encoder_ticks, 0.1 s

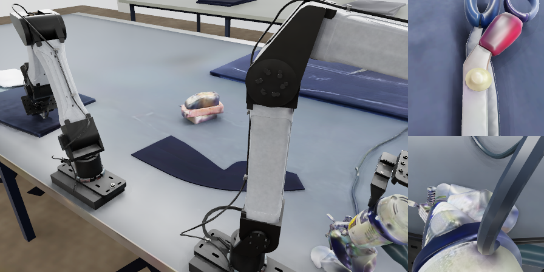R joints -71 89 79 -89 -13 -77, 113 -434 178, 17 22 -96, 10 -97 -21, 94. L joints 75 117 53 28 2 2, 138 708 31, 25 77 -59, 95 -31 0, 25. Camera -377 -412 535, 70 52 -50, 59 -80 0
1241,3058,2945,1035,1897,1174,94,2898,3378,2649,2367,2074,2065,25

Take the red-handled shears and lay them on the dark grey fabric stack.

1250,3064,2920,1054,1909,1187,94,2897,3379,2626,2380,2075,2067,0
